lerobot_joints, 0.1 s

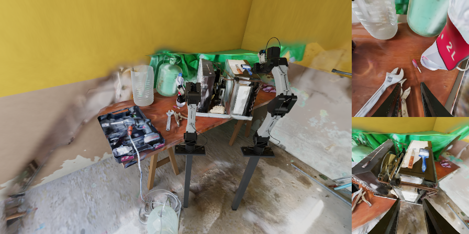R joints -1 80 116 -65 -6 -3, 347 -219 466, 87 9 -48, 10 -100 0, 46. L joints 0 103 68 -10 -28 -24, 474 308 143, 63 47 -61, 60 -80 -1, 40. Camera -818 308 874, 82 2 -58, 3 -100 1
{"right_j1.pos": -1.1, "right_j2.pos": 80.1, "right_j3.pos": 116.3, "right_j4.pos": -65.3, "right_j5.pos": -5.9, "right_j6.pos": -3.1, "right_grip.pos": 50, "left_j1.pos": -0.3, "left_j2.pos": 102.9, "left_j3.pos": 68.4, "left_j4.pos": -9.8, "left_j5.pos": -28.5, "left_j6.pos": -24.5, "left_grip.pos": 43}

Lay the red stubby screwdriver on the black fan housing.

{"right_j1.pos": -1.1, "right_j2.pos": 80.1, "right_j3.pos": 116.3, "right_j4.pos": -65.3, "right_j5.pos": -5.9, "right_j6.pos": -3.1, "right_grip.pos": 50, "left_j1.pos": 0.3, "left_j2.pos": 110.0, "left_j3.pos": 70.7, "left_j4.pos": -7.3, "left_j5.pos": -31.2, "left_j6.pos": -27.7, "left_grip.pos": 43}
